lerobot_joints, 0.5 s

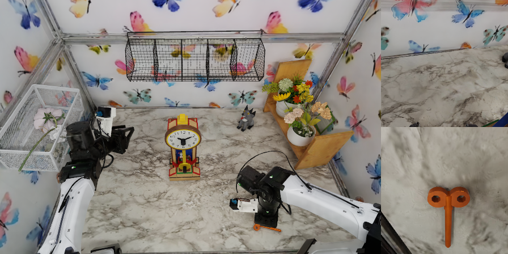R joints 40 77 52 -71 6 -31, 140 -191 83, -3 -15 -99, 96 -27 1, 31. L joints 10 66 52 -8 35 0, 370 274 284, 86 -42 -31, -37 -91 19, 32. Camera -120 62 867, 65 0 -76, -1 -100 0
{"right_j1.pos": 39.8, "right_j2.pos": 77.2, "right_j3.pos": 51.8, "right_j4.pos": -71.3, "right_j5.pos": 5.5, "right_j6.pos": -30.5, "right_grip.pos": 33, "left_j1.pos": 9.5, "left_j2.pos": 66.0, "left_j3.pos": 52.2, "left_j4.pos": -7.7, "left_j5.pos": 34.7, "left_j6.pos": 0.0, "left_grip.pos": 34}

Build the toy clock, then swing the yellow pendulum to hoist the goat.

{"right_j1.pos": 39.9, "right_j2.pos": 76.6, "right_j3.pos": 51.9, "right_j4.pos": -72.4, "right_j5.pos": 6.6, "right_j6.pos": -30.0, "right_grip.pos": 32, "left_j1.pos": 9.6, "left_j2.pos": 65.8, "left_j3.pos": 52.2, "left_j4.pos": -7.5, "left_j5.pos": 35.0, "left_j6.pos": -0.1, "left_grip.pos": 35}
